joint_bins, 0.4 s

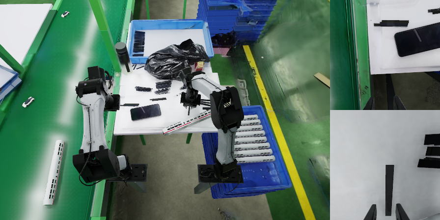R joints 22 116 86 -61 0 30, 346 -92 44, -2 0 -100, -14 -99 0, 25. L joints 12 72 76 -78 3 12, 243 272 214, 28 0 -96, 0 -100 0, 24. Camera -172 25 921, 49 2 -87, 1 -100 -1

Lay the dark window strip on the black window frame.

128 132 125 135 128 128 70 128 127 128 128 128 128 64
